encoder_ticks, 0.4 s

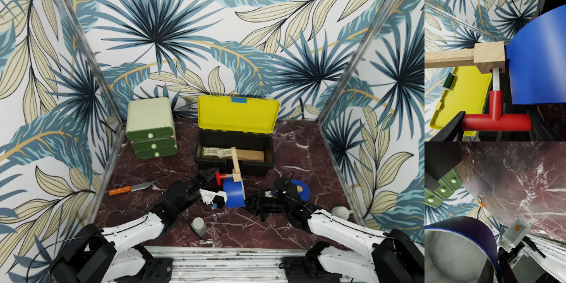R joints 33 65 21 9 -36 105, 200 -59 121, 23 85 -47, -70 -19 -69, 5. L joints -40 70 21 42 10 66, 268 40 205, 63 -77 -13, -42 -19 -89, 67. Camera -102 68 904, 61 -2 -79, -1 -100 1
2421,2790,2292,2150,1634,3246,5,1595,2840,2291,2524,2163,2798,67

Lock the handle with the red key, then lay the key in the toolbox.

2425,2784,2290,2156,1651,3247,0,1680,2799,2263,2491,2242,2749,27
